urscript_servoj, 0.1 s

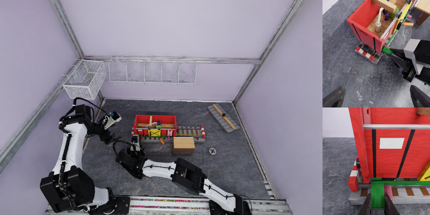R joints 72 146 108 0 66 36, 328 197 80, 97 1 -25, 0 -100 0, 18. L joints 19 85 79 -71 39 70, 314 298 218, 37 -53 -76, -82 -57 0, 89. Camera -51 50 859, 64 1 -77, 3 -100 1
servoj([1.2601, 2.5426, 1.8825, -0.0070, 1.1592, 0.6281]) # right
rq_move(206) # right
servoj([0.3349, 1.4899, 1.3811, -1.2339, 0.6735, 1.2157]) # left
rq_move(7) # left

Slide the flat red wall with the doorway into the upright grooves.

servoj([1.2714, 2.5922, 1.9809, -0.0776, 1.1695, 0.6331]) # right
rq_move(255) # right
rq_move(4) # left
